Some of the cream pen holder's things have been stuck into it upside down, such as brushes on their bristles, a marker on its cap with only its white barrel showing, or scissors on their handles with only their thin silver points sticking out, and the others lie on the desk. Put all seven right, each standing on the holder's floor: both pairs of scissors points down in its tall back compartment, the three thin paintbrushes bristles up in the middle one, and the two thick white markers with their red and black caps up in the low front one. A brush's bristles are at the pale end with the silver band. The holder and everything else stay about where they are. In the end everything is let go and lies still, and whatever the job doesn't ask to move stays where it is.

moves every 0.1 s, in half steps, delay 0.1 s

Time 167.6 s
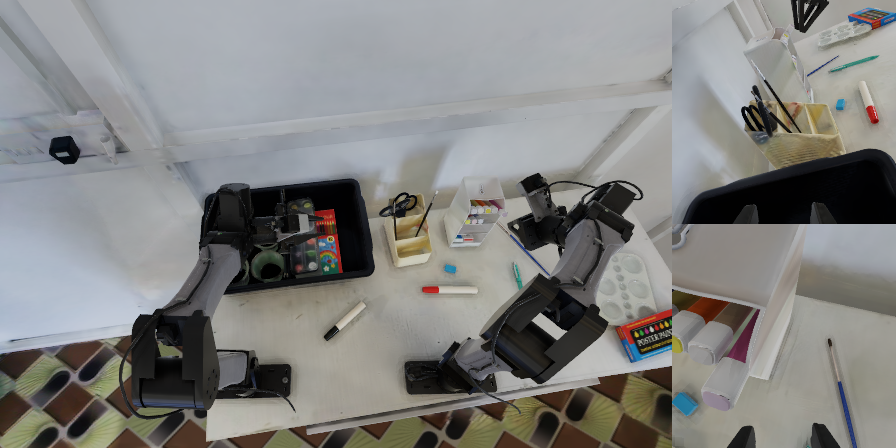C561 R602684354481580557593496536031 L490673345596521519510539408030

R546574490446502497500
R546582494441498493500
R538590494438496490500
R527592490436494489500
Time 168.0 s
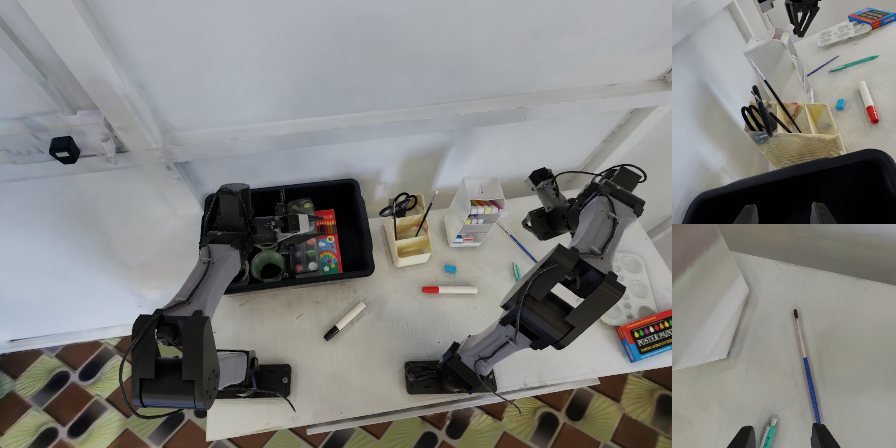C561 R613691358488590542594496535031 L490673345596521519510539408030

R522590486436492489500
R518586483437490487500
R513582479441490488500
R505568472448492491500
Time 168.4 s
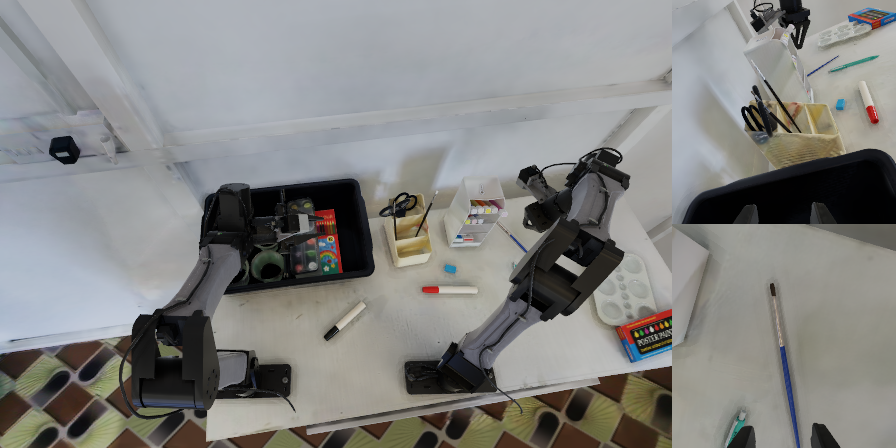C561 R619700362497598520591495540031 L490673345596521519510539408030

R500562468454492493500
R498554468456494494500
R498554470459494497500
R495554471461494497500
